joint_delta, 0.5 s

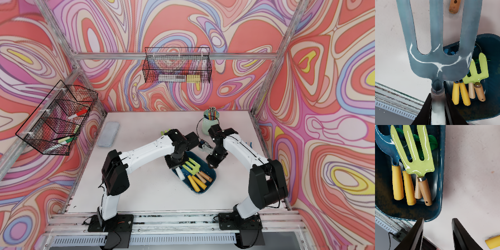R joints 19 90 68 -68 -8 -27, 250 -192 119, -4 14 -99, 71 -69 -12, 42. L joints -55 117 107 -82 -7 -81, 234 0 141, 7 9 -99, 43 -90 -5, 20. Camera -126 -54 899, 64 -1 -77, -1 -100 0

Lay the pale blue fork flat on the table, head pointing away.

R617512519509525539501 L597400344565526701487
